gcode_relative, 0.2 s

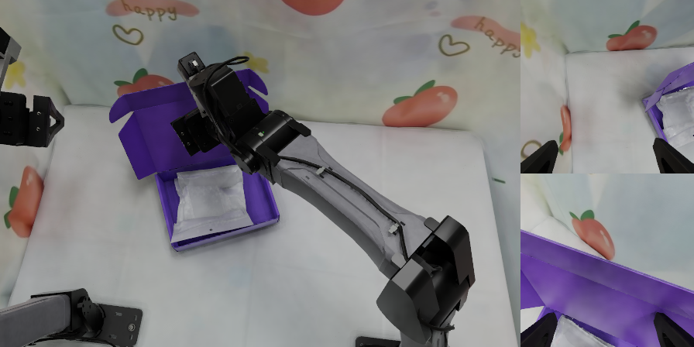R 381 120 200, 55 52 -65, 68 -74 -1, 92. L 280 358 302, 48 1 -88, 0 -100 -1, 92. Camera 36 -23 786, 37 4 -93, 11 -99 0

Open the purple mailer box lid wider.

T1 G91 G1 X-23.6 Y-5.4 Z-4.8 A-1.8 B2.5 C-2.2 S92.0
